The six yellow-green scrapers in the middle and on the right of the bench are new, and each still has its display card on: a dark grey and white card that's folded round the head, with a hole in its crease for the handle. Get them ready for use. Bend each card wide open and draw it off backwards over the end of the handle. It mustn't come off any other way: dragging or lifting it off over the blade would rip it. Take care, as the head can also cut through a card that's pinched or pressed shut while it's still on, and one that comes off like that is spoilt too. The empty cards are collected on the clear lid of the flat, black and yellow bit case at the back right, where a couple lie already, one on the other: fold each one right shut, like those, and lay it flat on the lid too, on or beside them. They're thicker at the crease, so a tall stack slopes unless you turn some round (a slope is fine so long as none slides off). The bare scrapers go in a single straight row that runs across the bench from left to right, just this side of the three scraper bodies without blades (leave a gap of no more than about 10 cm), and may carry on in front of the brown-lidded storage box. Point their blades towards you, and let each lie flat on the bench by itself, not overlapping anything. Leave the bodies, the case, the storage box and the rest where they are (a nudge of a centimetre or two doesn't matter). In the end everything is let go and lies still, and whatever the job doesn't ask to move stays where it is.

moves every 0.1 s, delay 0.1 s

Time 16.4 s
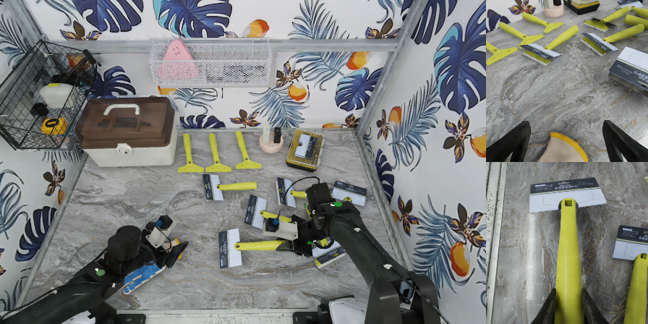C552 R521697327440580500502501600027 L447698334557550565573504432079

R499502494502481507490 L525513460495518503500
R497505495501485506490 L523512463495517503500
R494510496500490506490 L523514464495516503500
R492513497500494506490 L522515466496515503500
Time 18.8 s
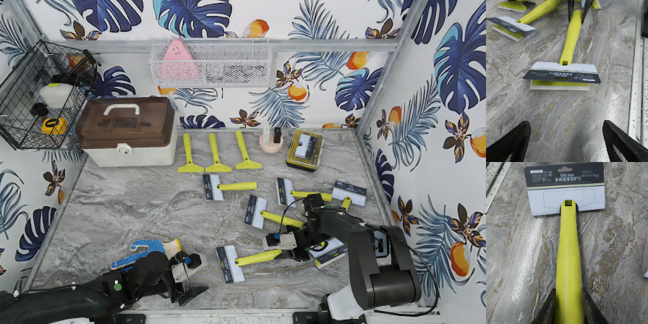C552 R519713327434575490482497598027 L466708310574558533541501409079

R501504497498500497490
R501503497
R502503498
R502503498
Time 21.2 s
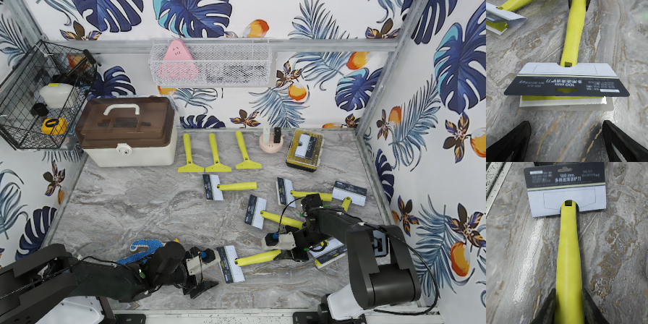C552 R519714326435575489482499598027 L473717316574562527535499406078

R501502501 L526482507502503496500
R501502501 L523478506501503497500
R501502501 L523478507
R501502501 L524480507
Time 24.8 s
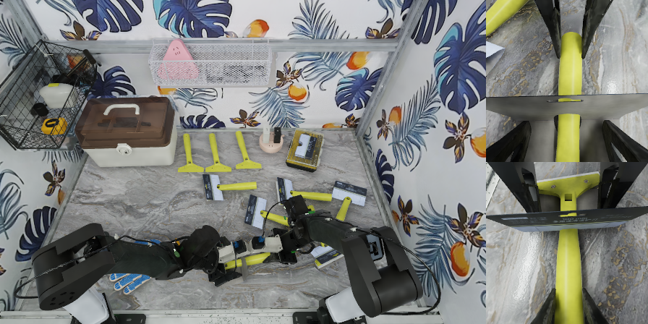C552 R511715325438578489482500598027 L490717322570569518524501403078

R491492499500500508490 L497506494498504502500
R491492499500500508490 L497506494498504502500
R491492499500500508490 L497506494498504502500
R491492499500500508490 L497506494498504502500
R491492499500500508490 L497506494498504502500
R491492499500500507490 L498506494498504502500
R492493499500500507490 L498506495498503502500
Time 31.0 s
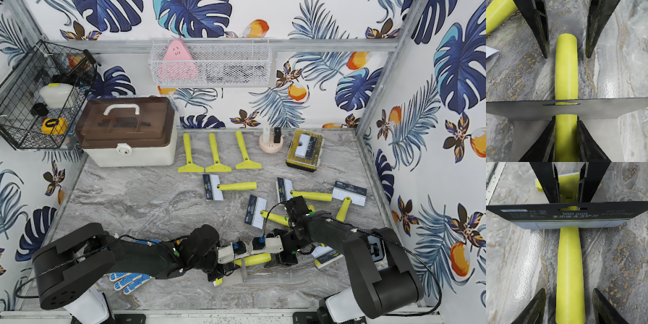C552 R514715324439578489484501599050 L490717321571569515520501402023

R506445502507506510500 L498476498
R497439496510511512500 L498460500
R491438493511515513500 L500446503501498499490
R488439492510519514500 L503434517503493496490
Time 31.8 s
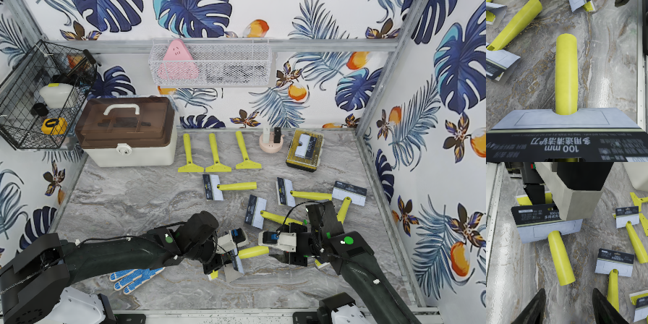C552 R514686323432569527510473596050 L487702322565575516528496404023

R483472510506518512500 L495466548508478493490
R478476517508520513500 L497463553510476491490
R479479516508515512500 L501461549511479490490
R479473522511518514500 L501457552511478490490
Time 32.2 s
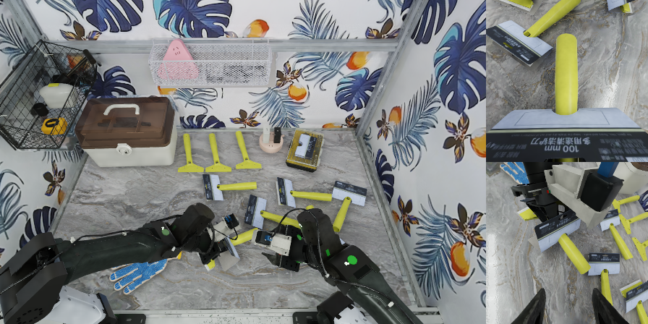C552 R508682322435564540525468591050 L481701332557577529548497413023

R477469528514521515500 L500454554511477491490
R476470522513516514500 L501455551511479491490
R475470524513517515500 L499457548511480491490
R477469527514519516500 L498462541510482492490
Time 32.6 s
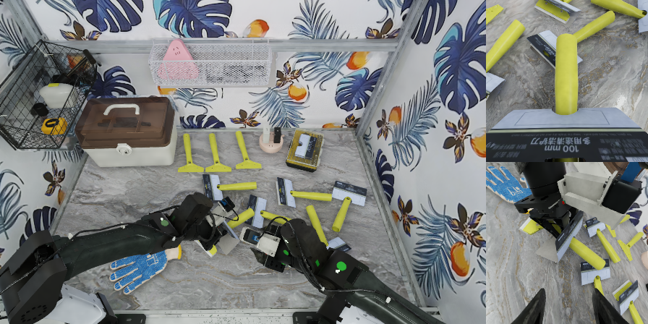C552 R503680326439558554538462584050 L480696341553575539561498421023

R476469523514516515500 L499464538510484493490
R478471521512513515500 L501464533510487493490
R482470521510512515500 L503465527510491493490
R483471518509509515500 L504467523510493493490
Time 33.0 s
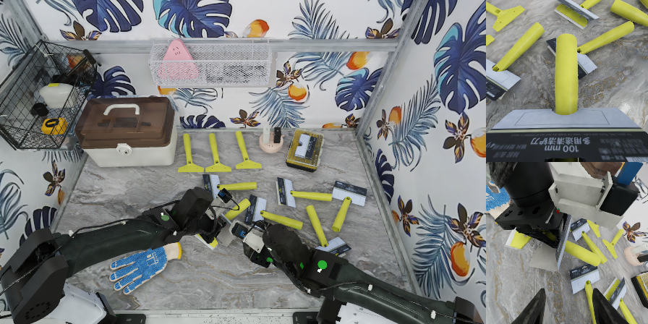C552 R498679331447551568551455574050 L479695345549575544569499427023

R483473514508505515500 L505468522510494493490
R484474512507503514500 L505468522510494492490
R486475508506501514500 L506467522510495492490
R485478506504500512500 L506467522510495492490
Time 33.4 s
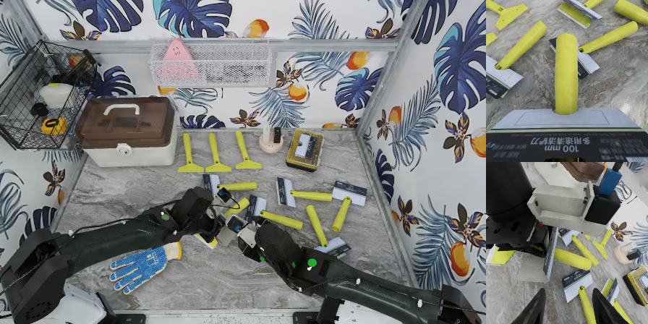C552 R495678335451545575558453566050 L478695346547576545570499428023

R485481506503498511500 L506467522510495492490
R484483507503498510500 L506467522511495492490
R486481505503497511500 L507467522511495492490
R487479504503497511500 L507467521511496492490
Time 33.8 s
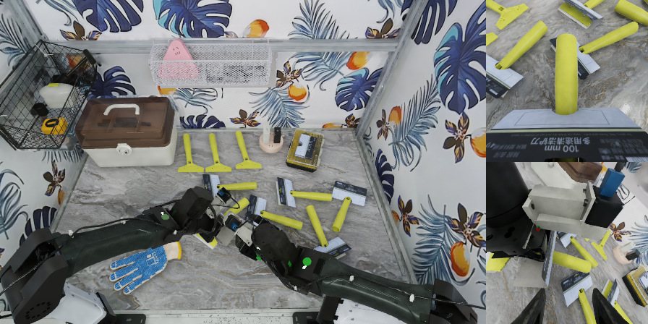C552 R494679337453545576559453565050 L478695346547576545570499429023

R489477503503497511500 L507467521511496492490
R489479502503497511500 L507467521510496492490
R489479501503497510500 L507467521510496492490
R489479501503497510500 L507467521511496492490
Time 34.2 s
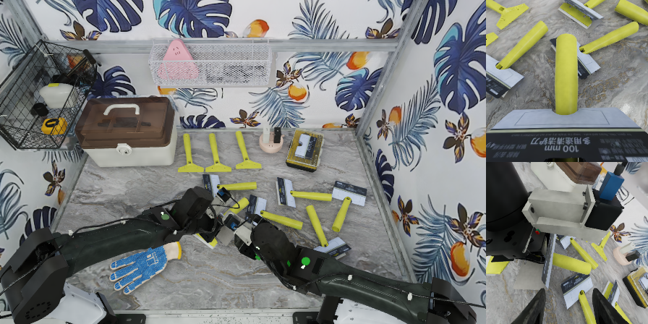C552 R493678337452544576560453565050 L478695346547576545570499429023

R490480501502497510500 L507467521511496492490
R490481502502497510500 L507467521511496492490
R490480502502497510500 L507467521511496492490
R489481501502496510500 L507467521511496492490
R489480501502496510500 L507467521511496492490
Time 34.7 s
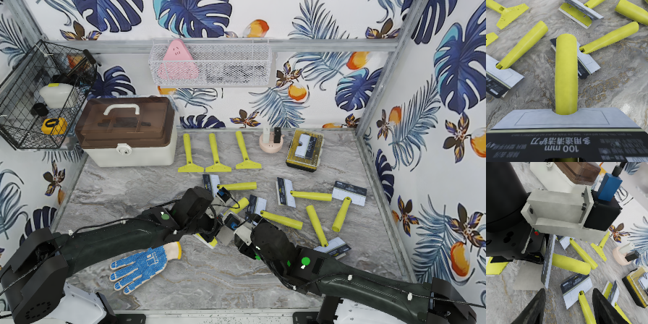C552 R494678337452544576560453565050 L478695346547576545570499429023

R489481501502496510500 L507469520510496492490
R489481501502496510500 L506473516508497493490
R489481501502496510500 L505480509506498494490
R489481501502496510500 L503485505504499496490
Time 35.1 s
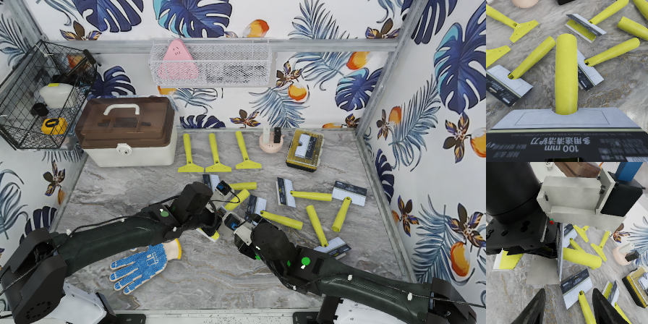C552 R494678337452544576560453564050 L479690350548572551572500431023

R489481501502496510500 L503487504504499496490
R490482500502496509500 L503487504504500496490
R491485499502497507500 L503487503504500496490
R494488499501498505500 L503488503503500496490
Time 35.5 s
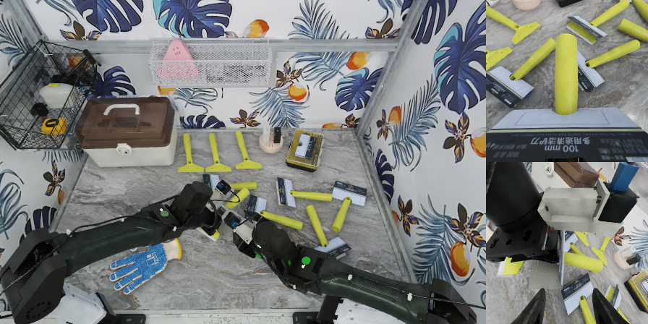C552 R492676338449541576561455565050 L479690350548571551572501431023

R496490499501499504500 L503488503503500496490
R497491499501499504500 L503488503503500496490
R497491499501499503500 L503488503503500496490
R497491500501499503500 L503488503503500496490
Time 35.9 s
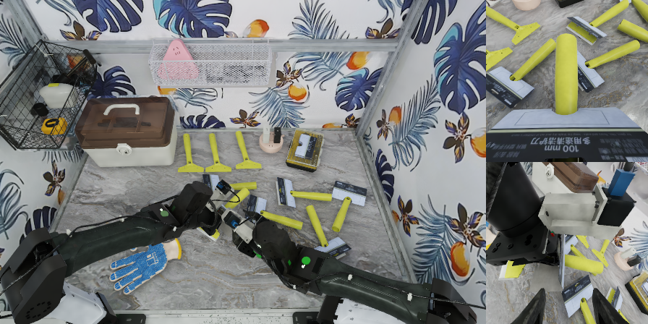C552 R492675338448540576561456565050 L479690351548571551572501431023

R497492499501499503500 L503488503503500496490
R497492499501499503500 L502489502503500497490
R497492499501499503500 L502490501502500497490
R498492500501499503500 L501493501
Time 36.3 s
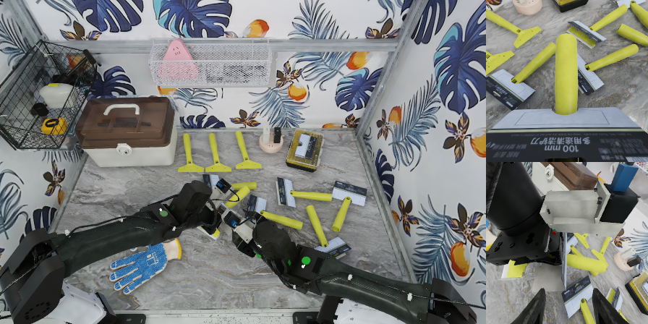C552 R491675338448539576562456565050 L480688351550569553573500431023

R498492500 L501497500
R498493499 L501498500
R498493499 L501498500
R498494499 L501498500
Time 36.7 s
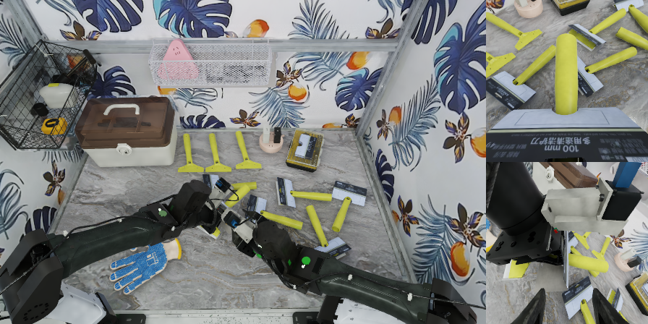C552 R491675338448539576562456565050 L480688351550569553573500431023

R497496502 L501498500
R496498504
R493502509
R492508512
R492508511
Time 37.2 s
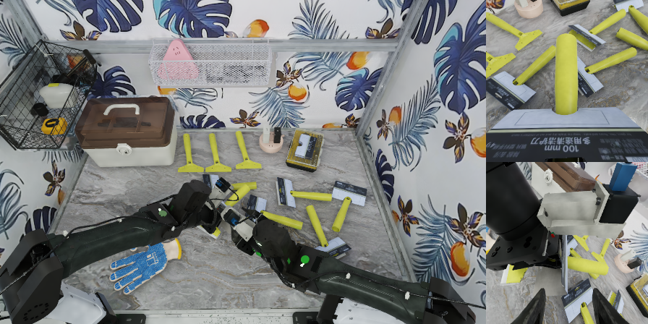C552 R490676340448538576563457565050 L480687351550568553573500431023

R492506509
R493504507
R493505507
R494506506
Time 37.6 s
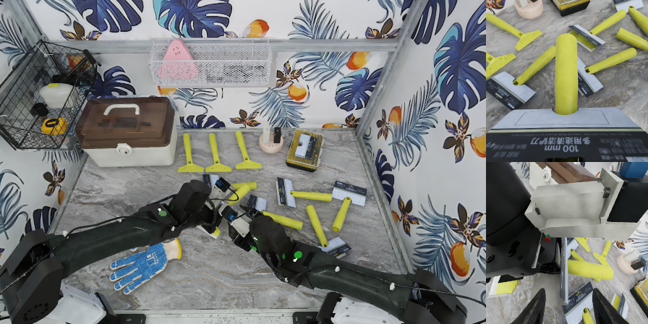C552 R489677343447538576563458565050 L480687351550568553573500432023

R495505505
R495505505
R495506506
R496505504
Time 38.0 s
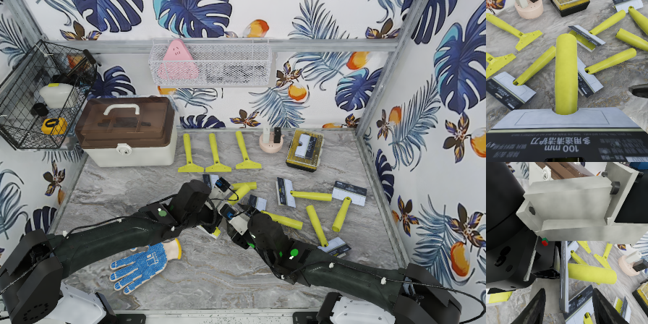C552 R487678345447537576564458565050 L480687351550568553573500432023

R497504502
R498501500
R498501500
R499503500
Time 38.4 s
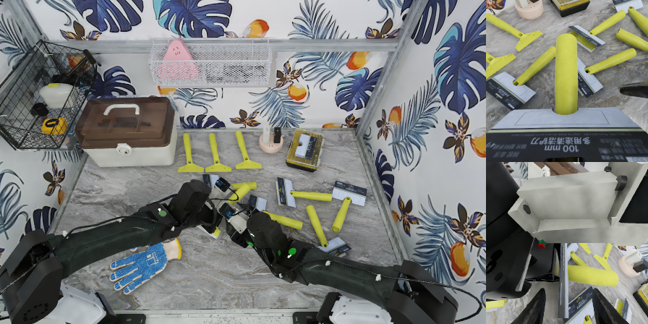C552 R487679346447537576564458565050 L480687352550568553573500432023

R499503500
R499503500
R499503500
R499504500
R499504500
R499504500
R499504500
R499503500
R499504499
R500503499
R500502499
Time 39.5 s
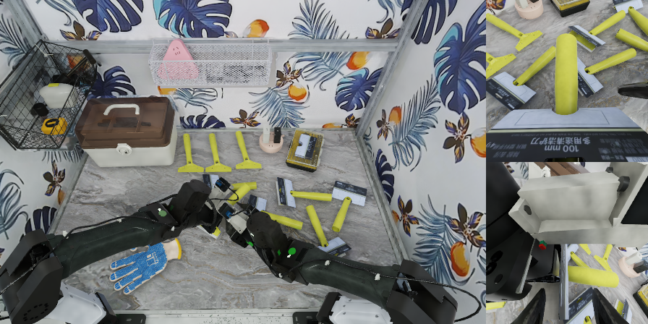C552 R487679346447537576563458565050 L480687352550568553573500432023

R500503499
R500502499
R500502499
R500503499
R500502499
R500503499
R500502499
R500502499
R500503499
R500503499
R500503499500499498460
R500503499500499498460
R500503499500499498468
R500504499500499499489
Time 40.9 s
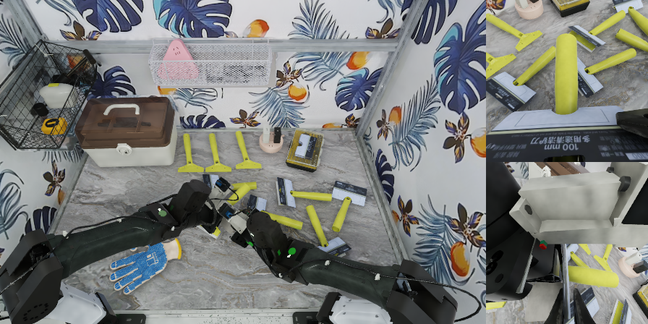C552 R487679346447537576563458565006 L480687352550568553573500432023

R500504499
R501504499
R502504500
R503503501
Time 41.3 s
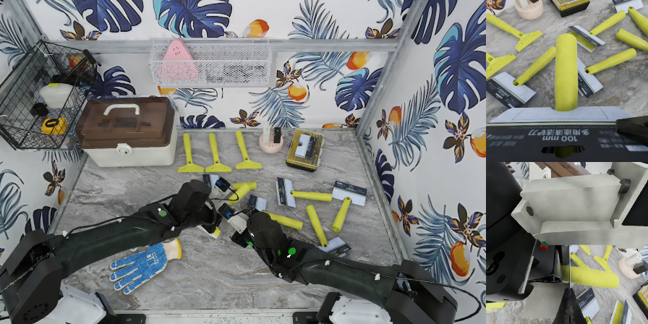C552 R487679346446537576563457565001 L480687352550568553573500432023

R507502505
R511499509
R517498514
R521497518
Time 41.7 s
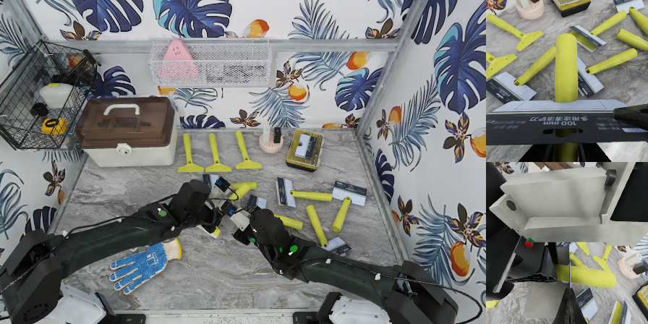C552 R488678348446537576563458565001 L479687352550568554573501432023

R524497520
R523497519499498497500
R525497522499499497500
R524496522498498497500
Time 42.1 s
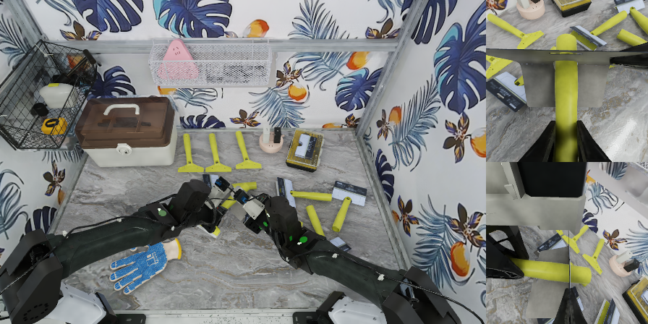C552 R497677356447536577565458563001 L479687352550568554573500432023

R523494524498497498500
R522493525498497498500
R513494517499496499500
R512496518499500501500
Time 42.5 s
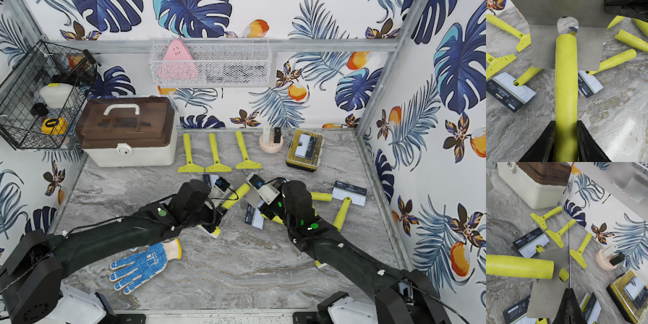C552 R507675366451537579567458561001 L480687352550568553573500432023

R515497522498505502500
R514496522499506502500
R519493527500511504500 L492502501500499501490
R521491530500515506500 L485504503500498501490
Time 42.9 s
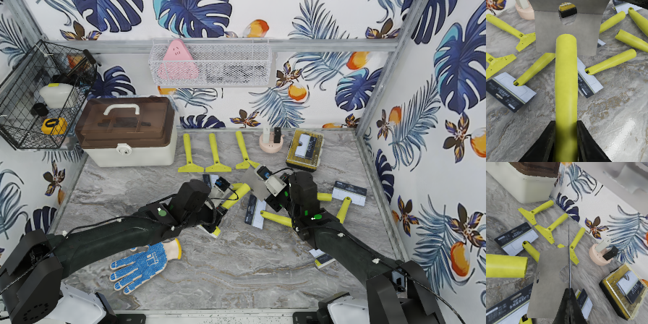C552 R513676373456539581571459558001 L480687352550568554573500432023

R519491529501515506500 L483505502
R521491530501517506500 L471511503500496501490
R522490530502517506500 L462517503499495502490
R525490532501519506500 L456520504499495502490
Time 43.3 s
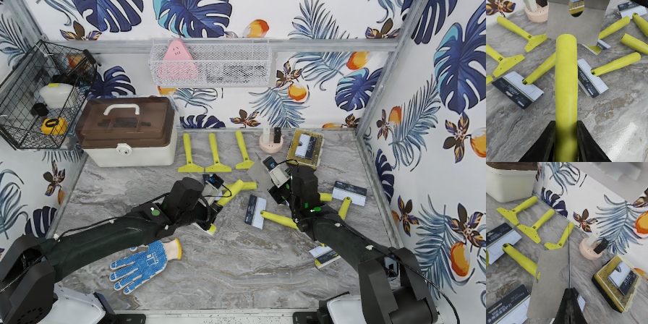C552 R518677380465539585578463550001 L474686353549567556576500435023

R526490533502519506500 L455517506499495502490
R526490533502519506500 L457516506499495501490
R526491532502519506500 L457516505499496501490
R520491524502515505500 L470515501
